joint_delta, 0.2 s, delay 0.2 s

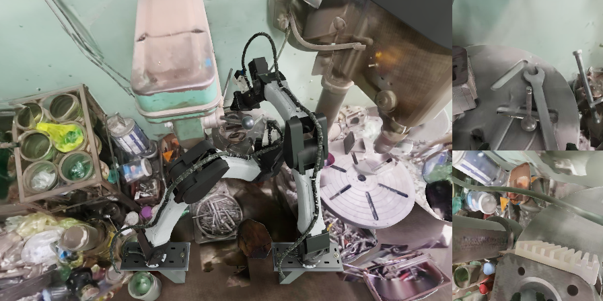R joints 16 128 117 -50 -28 2, 502 -15 97, 29 57 -77, 43 -79 -43, 11. L joints -56 125 76 17 -49 -25, 402 -138 44, 94 -5 -35, -5 -100 0, 49. Camera -184 -11 817, 56 3 -83, 1 -100 -3

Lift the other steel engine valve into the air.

R470477551463504455499 L542575569528547540501
